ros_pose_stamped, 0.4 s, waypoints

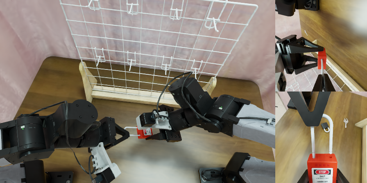R 125 -39 148, -3 74 -67, 98 14 12, 41. L 96 31 195, 19 -75 -64, -3 65 -76, 5. Camera -83 -1 720, 52 -1 -85, -2 -100 0
right_pose: {position: {x: 0.1251, y: -0.0387, z: 0.1481}, orientation: {x: -0.580, y: -0.707, z: -0.302, w: 0.268}}
right_gripper: {position: 0.0412}
left_pose: {position: {x: 0.0963, y: 0.0307, z: 0.1949}, orientation: {x: -0.052, y: 0.903, z: -0.418, w: 0.082}}
left_gripper: {position: 0.0047}

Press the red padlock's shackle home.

right_pose: {position: {x: 0.1250, y: -0.0387, z: 0.1482}, orientation: {x: -0.580, y: -0.707, z: -0.302, w: 0.268}}
right_gripper: {position: 0.0299}
left_pose: {position: {x: 0.0998, y: 0.0214, z: 0.1851}, orientation: {x: -0.026, y: 0.906, z: -0.410, w: 0.097}}
left_gripper: {position: 0.0022}
